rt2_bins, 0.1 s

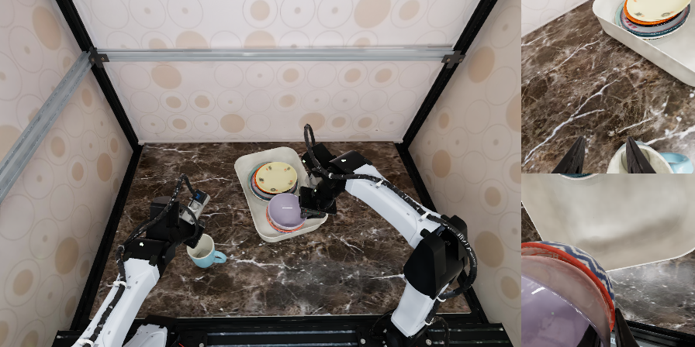R 302 -74 176, 3 29 -96, -7 -95 -30, 13. L 294 238 169, 70 -24 -67, -47 -86 -18, 37. Camera -116 67 894, 62 -2 -78, -2 -100 1

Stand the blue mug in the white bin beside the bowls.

0 135 131 124 128 128 128 255 124 137 125 122 130 130 149
